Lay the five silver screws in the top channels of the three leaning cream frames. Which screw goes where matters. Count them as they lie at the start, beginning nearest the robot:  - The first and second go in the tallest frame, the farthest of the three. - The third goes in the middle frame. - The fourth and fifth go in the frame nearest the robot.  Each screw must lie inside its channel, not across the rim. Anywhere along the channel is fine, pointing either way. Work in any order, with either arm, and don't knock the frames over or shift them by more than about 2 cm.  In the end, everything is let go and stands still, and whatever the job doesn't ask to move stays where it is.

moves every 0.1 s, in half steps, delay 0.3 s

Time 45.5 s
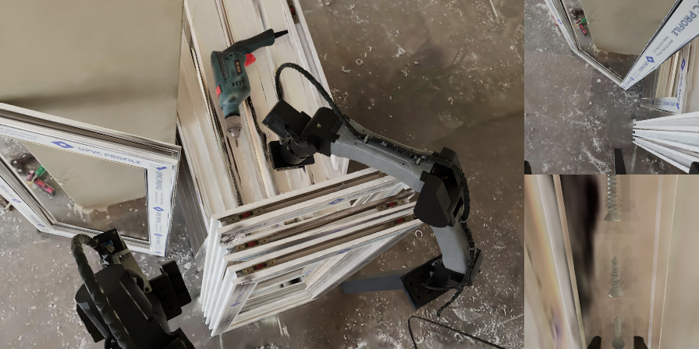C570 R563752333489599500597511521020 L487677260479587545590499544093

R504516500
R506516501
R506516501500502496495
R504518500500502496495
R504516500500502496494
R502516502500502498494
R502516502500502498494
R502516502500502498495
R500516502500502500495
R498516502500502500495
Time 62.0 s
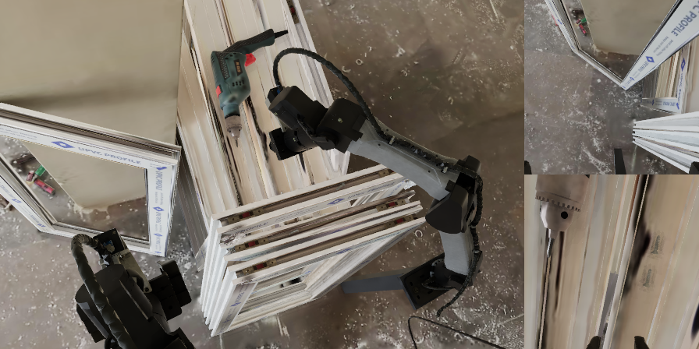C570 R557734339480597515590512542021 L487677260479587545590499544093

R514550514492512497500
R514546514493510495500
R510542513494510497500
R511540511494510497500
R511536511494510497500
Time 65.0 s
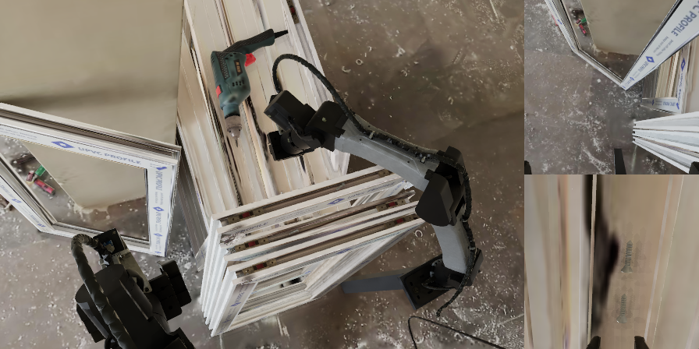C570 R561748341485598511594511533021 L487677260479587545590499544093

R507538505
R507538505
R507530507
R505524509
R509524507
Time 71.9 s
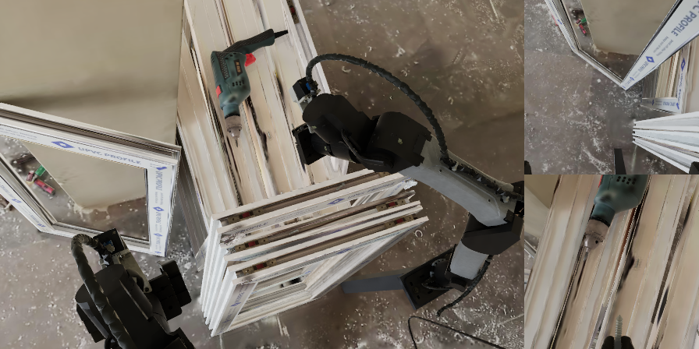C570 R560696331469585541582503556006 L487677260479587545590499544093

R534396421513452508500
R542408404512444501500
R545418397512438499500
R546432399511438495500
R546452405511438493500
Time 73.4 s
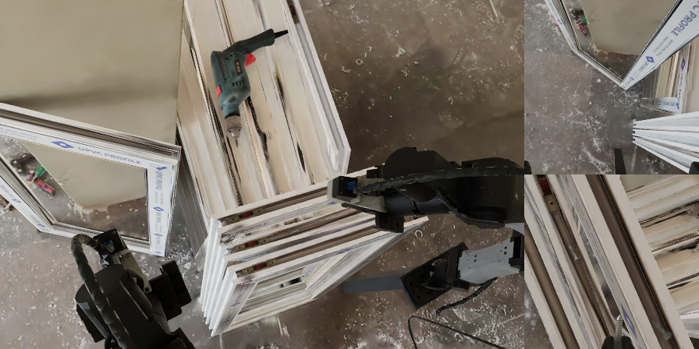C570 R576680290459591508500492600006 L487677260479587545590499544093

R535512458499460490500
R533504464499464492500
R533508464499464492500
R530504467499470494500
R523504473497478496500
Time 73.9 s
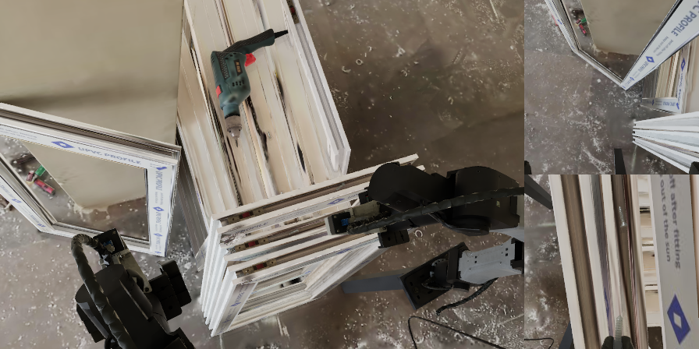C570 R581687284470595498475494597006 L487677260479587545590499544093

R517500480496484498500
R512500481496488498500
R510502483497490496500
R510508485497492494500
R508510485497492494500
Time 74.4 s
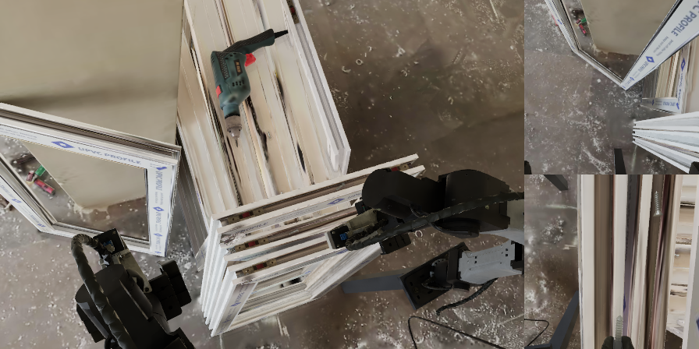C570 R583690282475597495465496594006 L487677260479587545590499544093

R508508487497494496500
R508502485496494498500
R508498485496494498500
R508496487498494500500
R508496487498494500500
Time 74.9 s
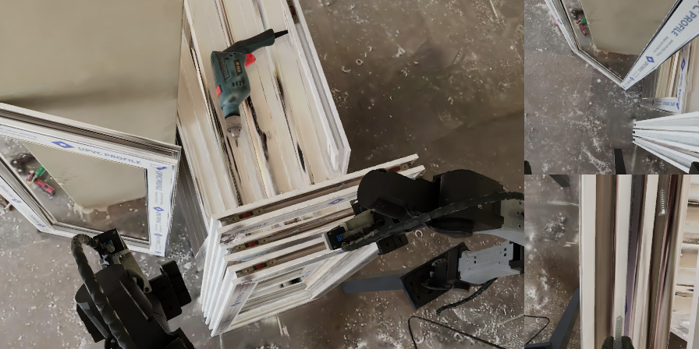C570 R583692282477597495465497594006 L487677260479587545590499544093

R506496487498494500500
R508496485498494500500
R508496485498494500500
R508496487496494500500
R508494487498494500500
R508494487498494500500
R508494487498494500500
R508494487498494500500
R508502487498494498500
R505510489498494496500
R505516491498496496500
R503512492
R501512494500496498500
R498512496
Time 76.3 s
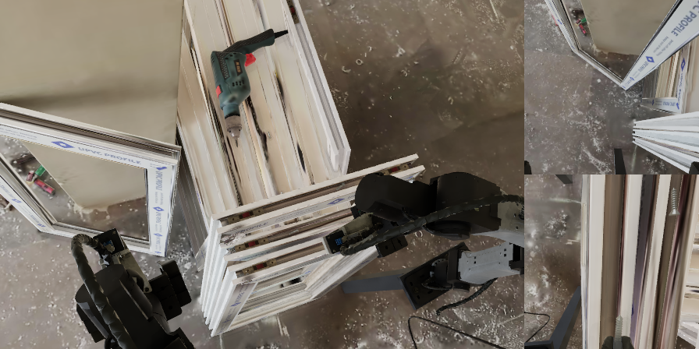C570 R583693281479598494463498593006 L487677260479587545590499544093

R498516496500498498500
R496516498502498498500
R494506497
R496504500
hold
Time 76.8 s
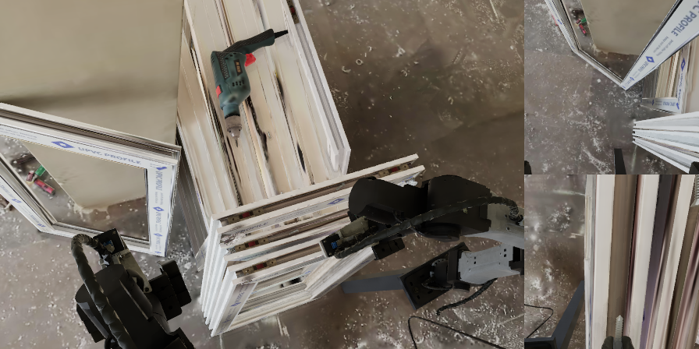C570 R584697280483598493462500593006 L487677260479587545590499544093

hold
hold
R498500502502500500514
R498500502502500500510
R498500502502500500505
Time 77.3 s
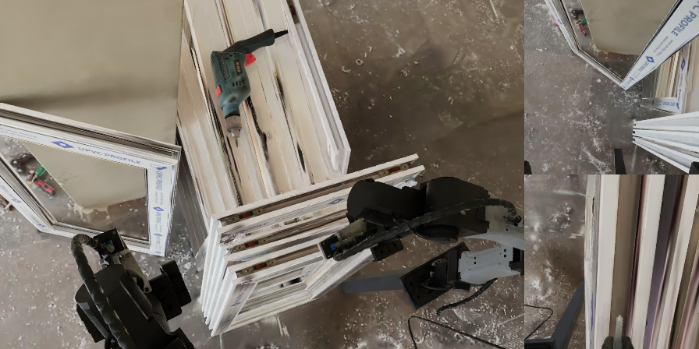C570 R584697280483598493462500592006 L487677260479587545590499544093

hold
hold
hold
hold
hold
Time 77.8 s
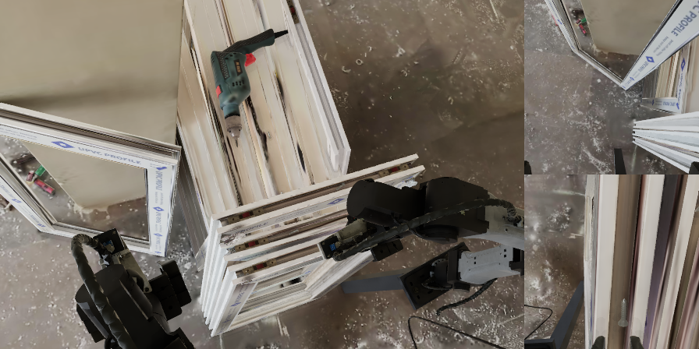C570 R584697280483598493462500592016 L487677260479587545590499544093

hold
hold
hold
R494470503499508512507
R485442506497516524507
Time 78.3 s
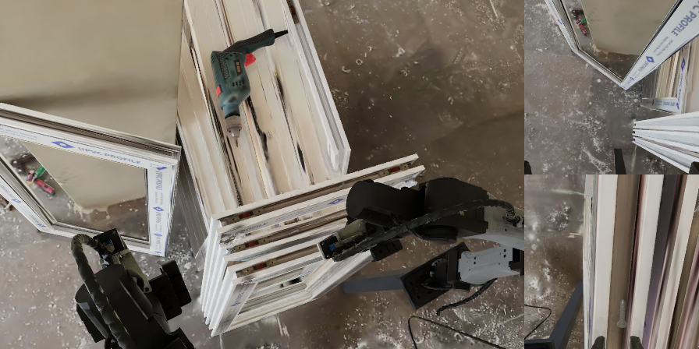C570 R583697280483598494462499592016 L487677260479587545590499544093

R478412514496526534505
R478392519495534544500
R479386526493540545500
R484388534491544545500
R479398544491546543500
R476412551491548541500
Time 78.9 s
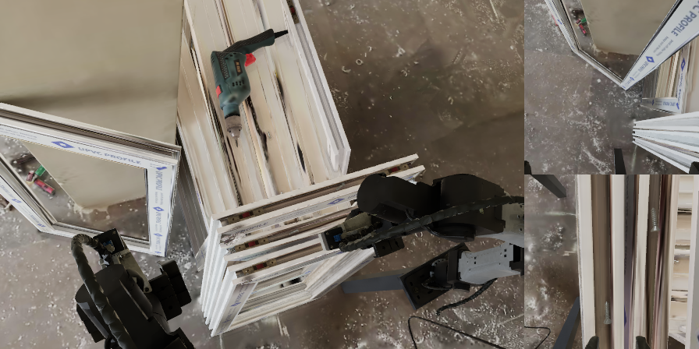C570 R579687282468595497474494596023 L487677260479587545590499544093

R470428563491550537500
R467438575494552536500
R461452586494554530500
R457472591495554526500
R461484574496544518500
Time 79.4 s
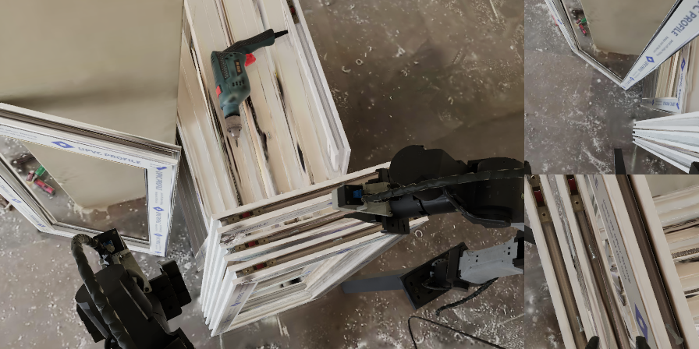C570 R574674293449586506506496600023 L487677260479587545590499544093

R463502572494540513500
R463506576494540513500
R465506576496540514500
R462516580496540514500
R460524578495538511500
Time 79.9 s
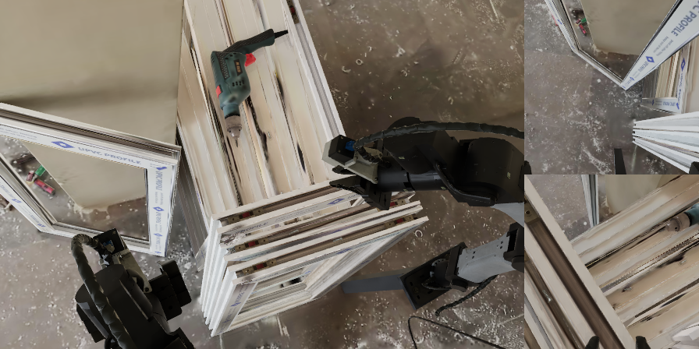C570 R568676305448584515529500596023 L487677260479587545590499544093

R460530578495538511500
R470524563495530509500
R471528557495530507500
R471534555495528507500
R469550561493530505500
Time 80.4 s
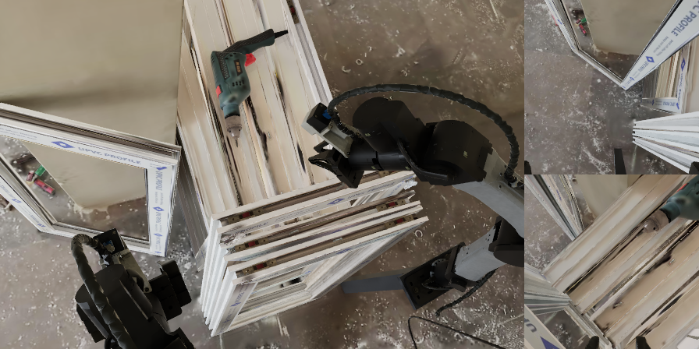C570 R562685318452585522548505587023 L487677260479587545590499544093

R475542553495526505500
R478550552494526503500
R478554550492526503500
R473562555492528503500
R480552548494522503500
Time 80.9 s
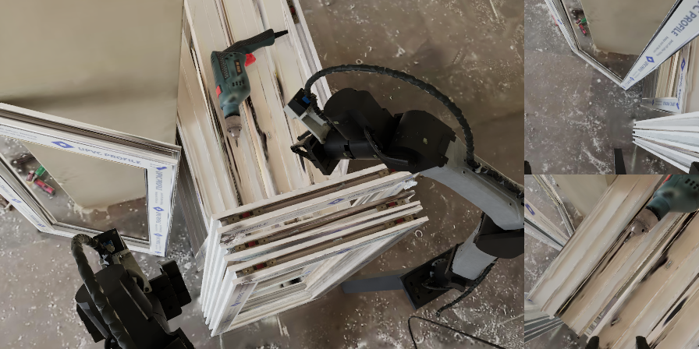C570 R557695325456587524560508580023 L487677260479587545590499544093

R483556544494522503500
R485556542494522503500
R482568548492526503500
R485560542492522501500
R491566541492522501500
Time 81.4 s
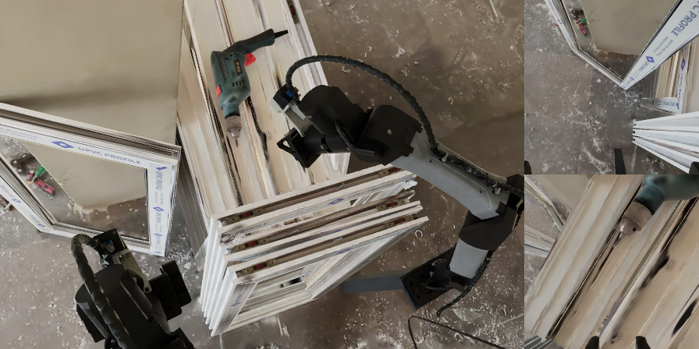C570 R554707331460589523569512572023 L487677260479587545590499544093

R495566542492522501500
R495572546490524501500
R495560540492520501500
R503564541492520499500
R507560541492522501500
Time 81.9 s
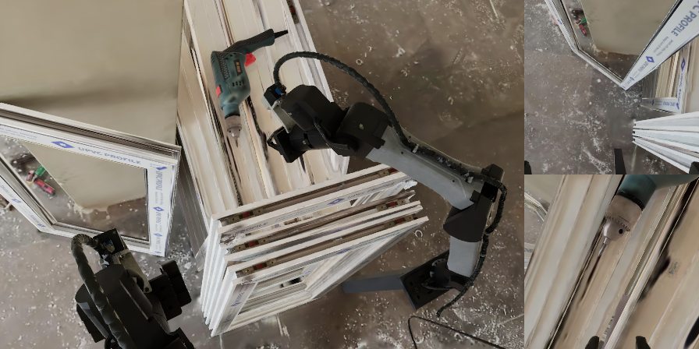C570 R552721337465591522577514563023 L487677260479587545590499544093

R511564546492522501500
R511560540492520499500
R516556536492518497500
R517546530494516499500
R517538528494516499500
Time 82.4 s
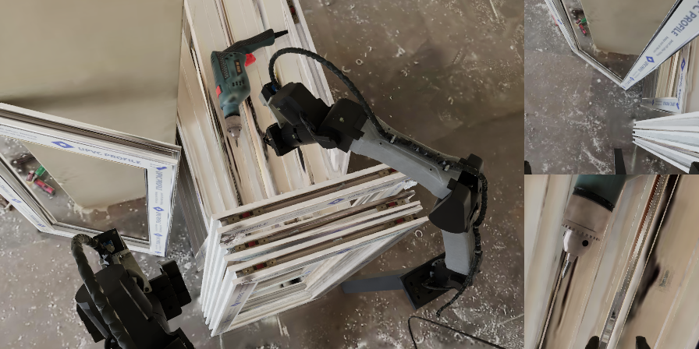C570 R554734344471594520584515553023 L487677260479587545590499544093

R513534524496514500500
R513532524496512500500
R512528522496510500500
R512524520498510500500
R512524520498510500500
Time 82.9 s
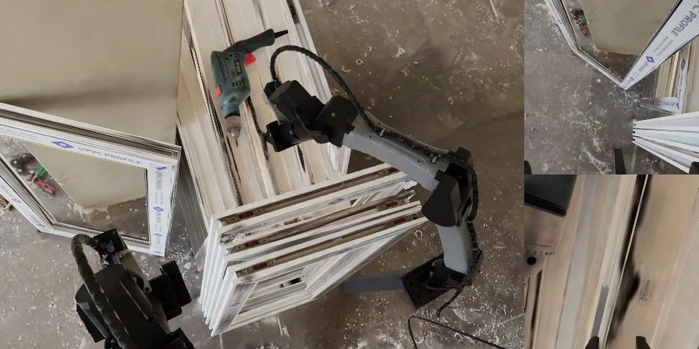C570 R556741347475595519588514546023 L487677260479587545590499544093

R512524518498510500500
R514524520496508498500
R512522516496508498500
R510516513498506500500
R507506511
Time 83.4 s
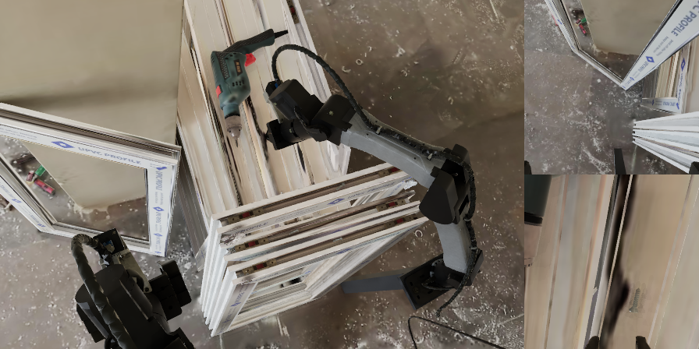C570 R558744349476595519589514543023 L487677260479587545590499544093

R505500511
R505500511
R505500511
R505500511
R505500511
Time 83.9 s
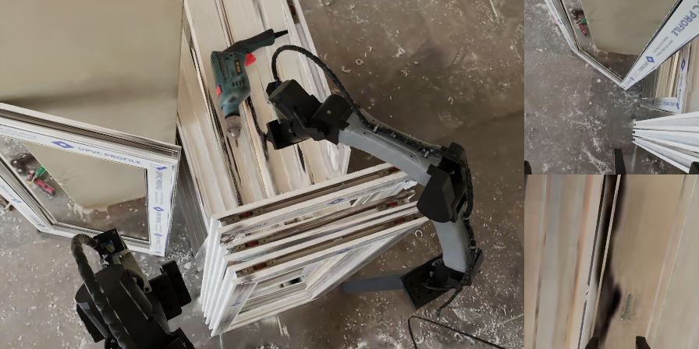C570 R558746349477596518590514542023 L487677260479587545590499544093

R505500509
R502500504
hold
hold
hold
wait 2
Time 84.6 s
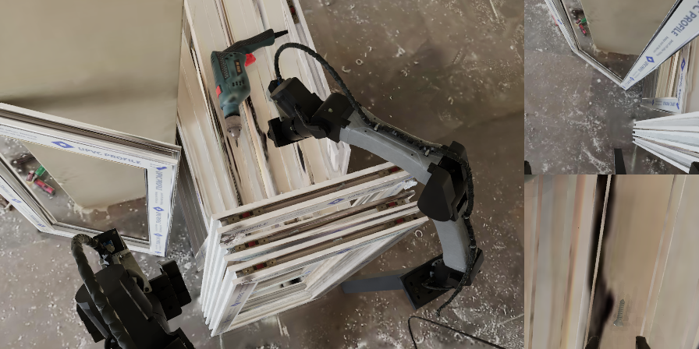C570 R559746351477595519590514540023 L487677260479587545590499544093

R498510496
R499520494
R501520494
R500520496
R496516498
R494516497502500504500
R494512497
R494510497
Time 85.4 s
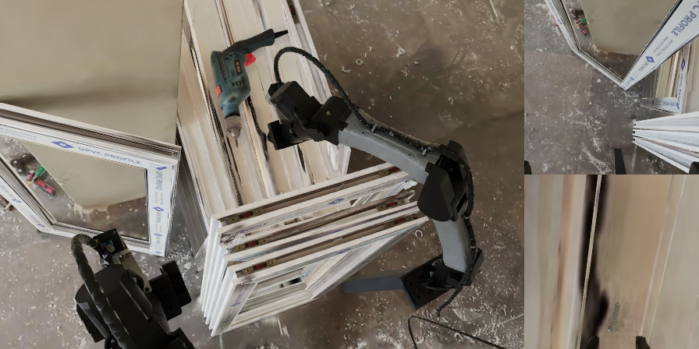C570 R560750350477596518591514540023 L487677260479587545590499544093

R494510497
R497518496
R499522494
R501522494
R501520492
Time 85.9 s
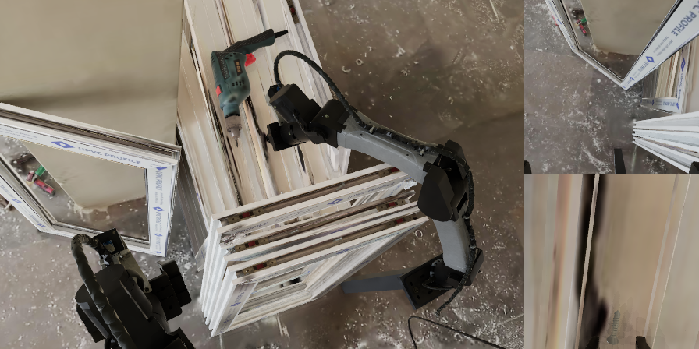C570 R559751351475595520591515540023 L487677260479587545590499544093

R503522492
R503520490
R503520490
R505522491
R505522491
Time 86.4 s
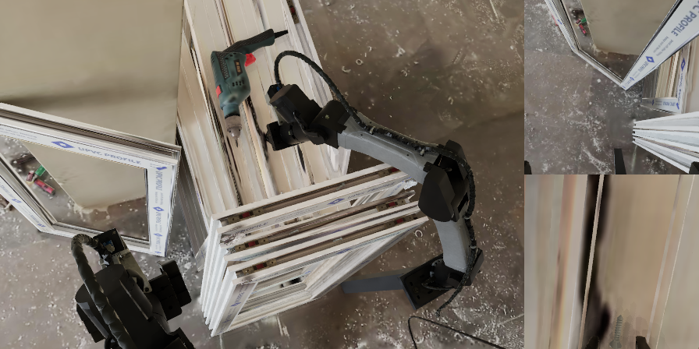C570 R559751351474594521590516540023 L487677260479587545590499544093

R505522491
R505520491
R505520491
R505522491
R505520491
R505520491
R505520491496500498495
R505520491496500498495
R505520491496500498494
R503520488494498497494
R503520488494498497494
R503520488495498495494
R505520489495498495495
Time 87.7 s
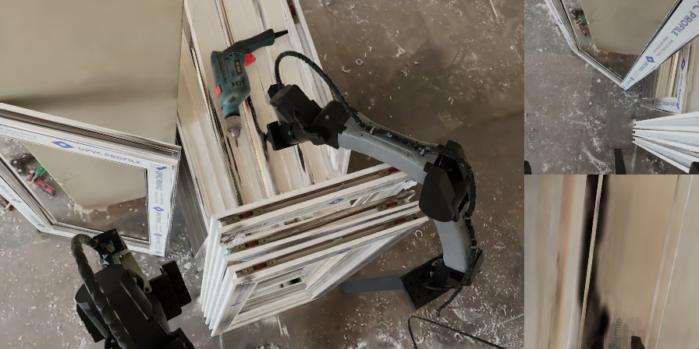C570 R559751351474594521591516539014 L487677260479587545590499544093

R503518488495498495495
R503518488495498495495
R503518488495498495495
R503518488495498495495
R505518489495498495495
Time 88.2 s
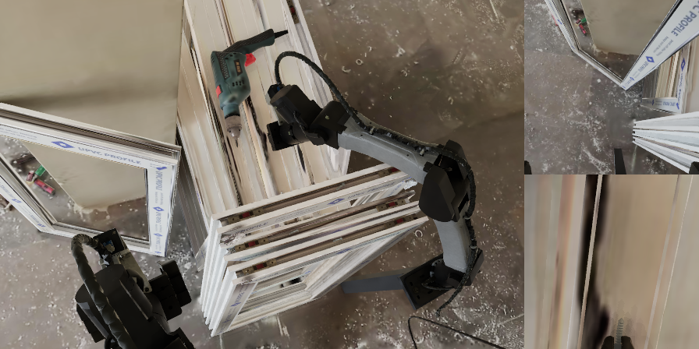C570 R559752351474594521590516539006 L487677260479587545590499544093

R505518489495498495507
R505518489495498495500
R503518488495498495500
R503518488494498497500
R503516488494498497500
R503516488494498497500
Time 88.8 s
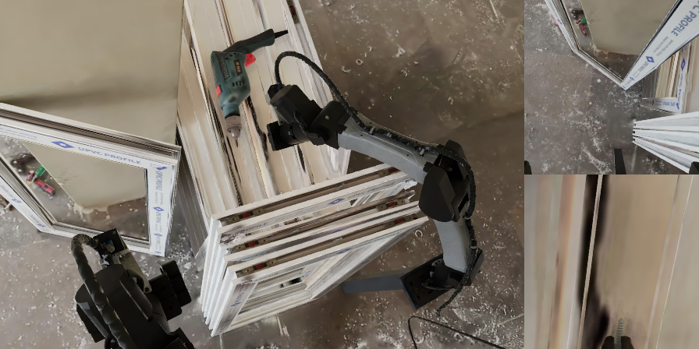C570 R559752351474594521590516539006 L487677260479587545590499544093

R505518489495498495500
R505518489495498495500
R505518489495498495500
R505516489497498496500
R505516491
R503516490
R505516491
R491476491500498504500
R477438491505496511500
R482418500520500504500
R487398510532504498500
R492362513545510493500
R498326518557516493500
R499334524550514500500
R503358529539512507500
R509352511531506508500
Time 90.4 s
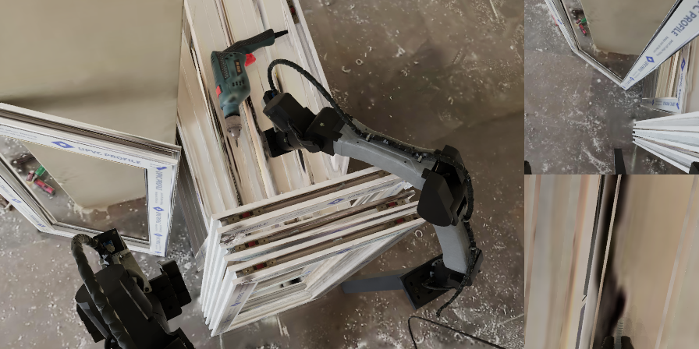C570 R557748347481594529591505542006 L487677260479587545590499544093

R511334489530498506500
R511344493525498507500
R500358498525498511500
R503346492524492515500
R508334483522484515500
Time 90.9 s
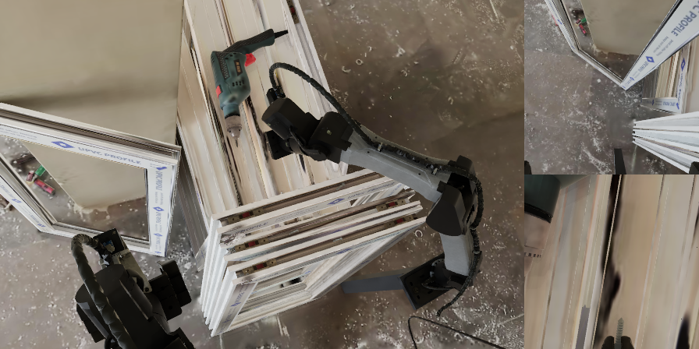C570 R557733345484591539590497542006 L487677260479587545590499544093

R508346485522486515500
R507320475524480519500
R506354485520486519500
R509344473520480519500
R517330458520472519500
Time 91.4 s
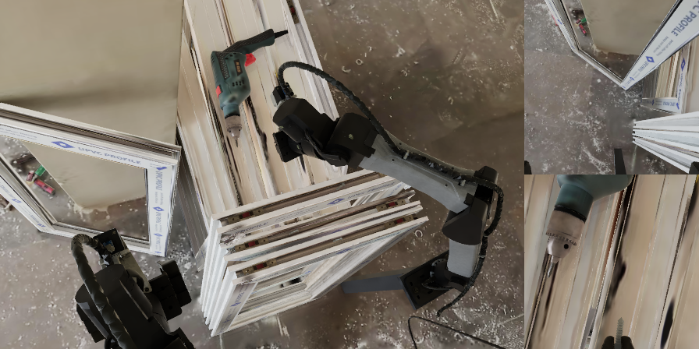C570 R557716340477587543586498550006 L487677260479587545590499544093

R514348463518476518500
R520330454519470522500
R529328445519464522500
R527358457518470518500
R533350446518466518500
